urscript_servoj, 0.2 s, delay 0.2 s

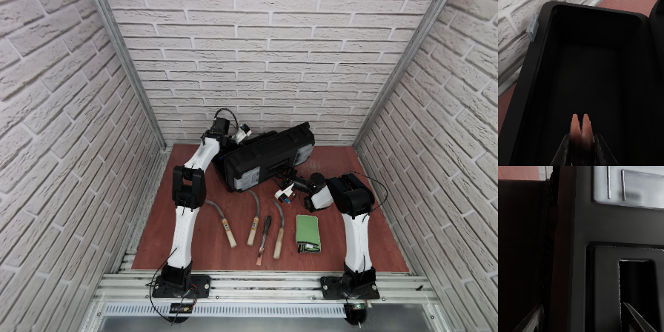R joints 15 130 54 88 -52 -88, 432 -51 146, 38 92 12, -16 -6 99, 70. L joints -12 139 130 -42 32 29, 576 89 151, 39 -63 -67, -81 -58 8, 22. Camera -129 75 878, 64 -1 -77, 0 -100 2
servoj([0.2643, 2.2632, 0.9414, 1.5294, -0.9022, -1.5361]) # right
rq_move(66) # right
servoj([-0.2147, 2.4309, 2.2667, -0.7338, 0.5596, 0.5043]) # left
rq_move(195) # left

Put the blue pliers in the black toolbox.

rq_move(154) # right
servoj([-0.2284, 2.5385, 2.1735, -0.6178, 0.6113, 0.5710]) # left
rq_move(255) # left
